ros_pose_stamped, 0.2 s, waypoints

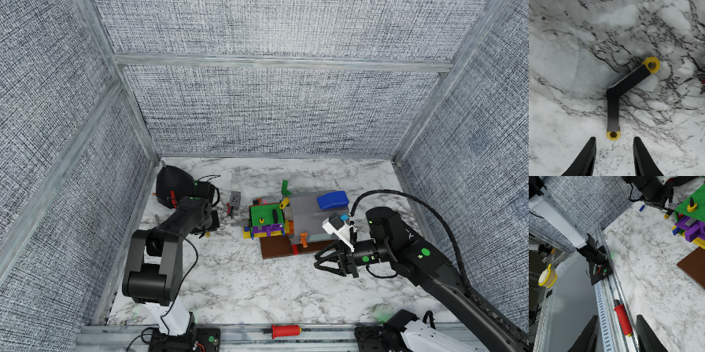R 149 -64 253, -1 90 -44, 77 -28 -57, 35. L 352 283 46, 25 8 -96, 26 -97 -1, 34. Camera -92 98 900, 63 -3 -78, -1 -100 3
right_pose: {position: {x: 0.1492, y: -0.0642, z: 0.2534}, orientation: {x: -0.767, y: -0.363, z: -0.222, w: 0.480}}
right_gripper: {position: 0.0348}
left_pose: {position: {x: 0.3516, y: 0.2825, z: 0.0459}, orientation: {x: -0.983, y: -0.128, z: -0.131, w: 0.021}}
left_gripper: {position: 0.0343}

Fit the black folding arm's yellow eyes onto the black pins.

right_pose: {position: {x: 0.1493, y: -0.0642, z: 0.2532}, orientation: {x: -0.767, y: -0.363, z: -0.222, w: 0.480}}
right_gripper: {position: 0.0352}
left_pose: {position: {x: 0.3531, y: 0.2836, z: 0.0389}, orientation: {x: -0.983, y: -0.129, z: -0.126, w: 0.018}}
left_gripper: {position: 0.0347}
